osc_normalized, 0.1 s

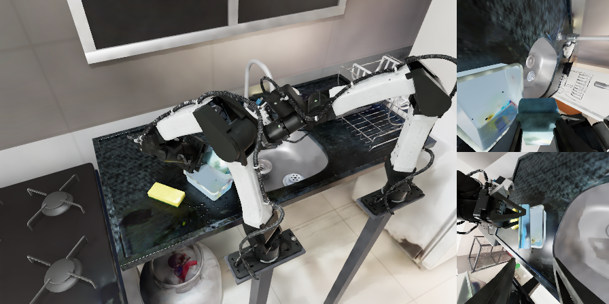R 260 154 157, 36 65 -66, 33 -76 -56, 57. L 326 259 108, 25 -74 -62, 30 -55 78, 40. Camera -346 503 794, 66 -31 -69, -42 -91 0

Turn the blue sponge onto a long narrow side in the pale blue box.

[0.004, 0.015, -0.010, 0.006, 0.003, 0.002, -0.18, 0.000, 0.000, 0.000, -0.001, 0.003, 0.003, 0.25]
